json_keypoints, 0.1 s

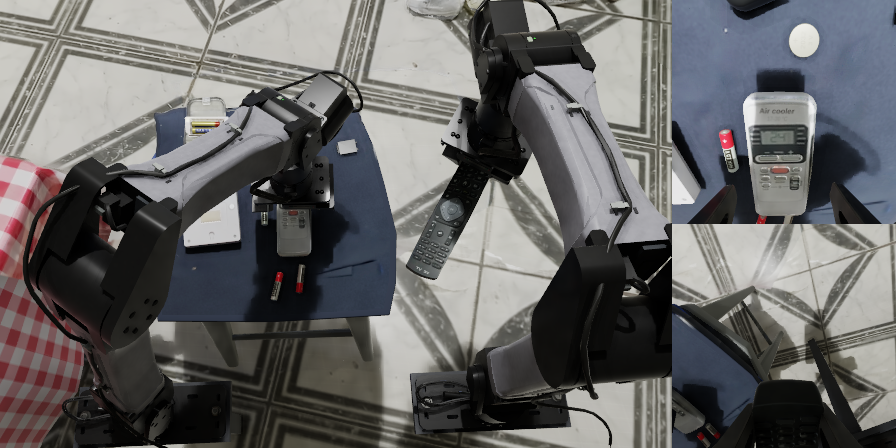R 293 -222 135, 9 -4 -100, -52 -86 -1, 42. L 291 30 39, 7 4 -100, 0 -100 -4, 66. Camera -43 -28 814, 36 0 -93, -4 -100 -1
{"right": {"points": [282.2, -216.7, 254.4, 308.8, -195.4, 135.2, 277.0, -248.2, 134.6]}, "left": {"points": [282.5, 25.5, 158.6, 291.6, -12.9, 37.4, 291.3, 73.3, 40.8]}}

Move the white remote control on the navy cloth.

{"right": {"points": [289.3, -186.0, 226.1, 306.5, -168.9, 106.7, 290.2, -207.8, 106.2]}, "left": {"points": [279.6, 41.1, 206.0, 286.3, 4.3, 84.1, 286.4, 90.3, 88.6]}}
